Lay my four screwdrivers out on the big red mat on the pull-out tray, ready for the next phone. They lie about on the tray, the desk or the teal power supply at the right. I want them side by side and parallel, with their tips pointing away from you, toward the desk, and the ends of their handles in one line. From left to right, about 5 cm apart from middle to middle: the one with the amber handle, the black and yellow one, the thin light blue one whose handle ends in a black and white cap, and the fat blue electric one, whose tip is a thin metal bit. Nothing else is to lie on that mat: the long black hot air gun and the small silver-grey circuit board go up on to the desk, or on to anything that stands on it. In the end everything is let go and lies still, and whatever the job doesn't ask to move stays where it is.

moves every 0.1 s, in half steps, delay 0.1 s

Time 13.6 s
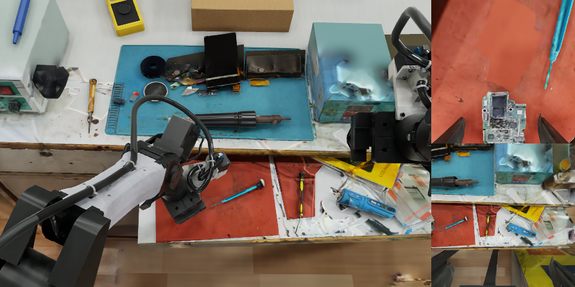C563 R561632320500589546600499502092 L485707321519598510549499413071

L498508499
L498508499
L498508499
L501508498
L501508498497500501460
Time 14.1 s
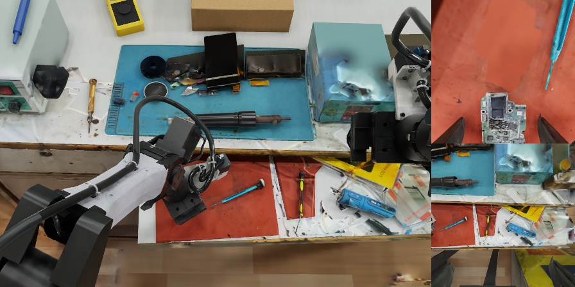C563 R561632320500589546600499502092 L485707321518598510549500413071

L499508497497500501460
L503506492494502500460
L503506491494502498460
L505506493494502498460
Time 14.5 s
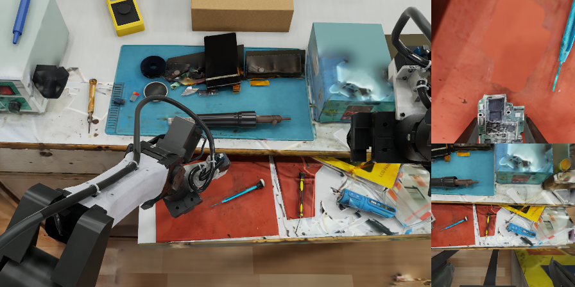C563 R561632320500589546600499502092 L485707322516598512549502413043

L503506491494502498460
L503498491494502498490
L503488491494502498490
L505470493
L506454496
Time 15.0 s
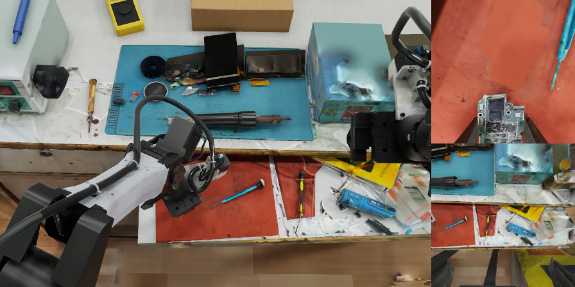C563 R561632320500589546600499502092 L484707321515598510549501413043

L512448509502502494490
L517442519510502491490
L517448523512502490490
L517454519512502491490
